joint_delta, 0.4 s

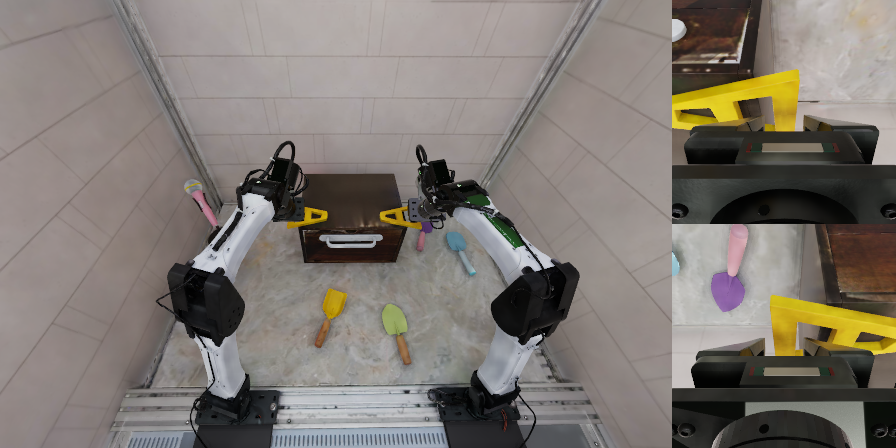R joints 14 110 108 -57 8 13, 472 -208 230, 53 -1 -85, 2 100 0, 36. L joints -15 111 111 -59 -8 -14, 476 193 235, 53 -1 -85, 1 100 0, 36. Camera -51 60 811, 64 -1 -77, -1 -100 0

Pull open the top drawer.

R532422524416517472501 L493406494419501498501
